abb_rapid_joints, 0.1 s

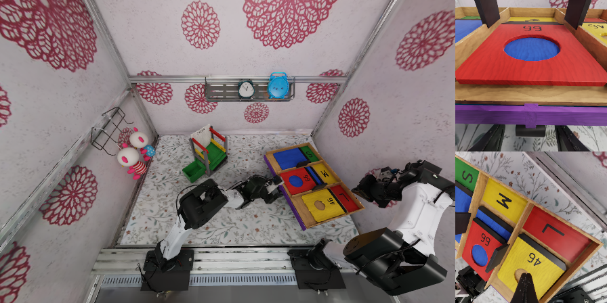R joints -50 75 77 -79 -23 0, 208 -451 225, 44 8 -89, -64 -67 -38, 0. L joints -56 128 69 37 18 5, 288 -200 73, 26 -90 -35, -96 -27 0, 58. Camera -61 61 800, 64 0 -77, -1 -100 0
T_ROB_R: MoveAbsJ [-49.9,75.4,77.2,-78.7,-22.8,0.2], vmax, fine, tool0;
T_ROB_R: g_MoveTo 0.0;
T_ROB_L: MoveAbsJ [-55.6,127.8,69.1,37.2,17.7,4.6], vmax, fine, tool0;
T_ROB_L: g_MoveTo 58.4;

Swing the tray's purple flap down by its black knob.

T_ROB_R: MoveAbsJ [-50.1,74.0,67.3,-68.9,-23.4,0.2], vmax, fine, tool0;
T_ROB_L: MoveAbsJ [-55.6,127.8,69.2,37.2,17.6,4.6], vmax, fine, tool0;
T_ROB_L: g_MoveTo 60.2;
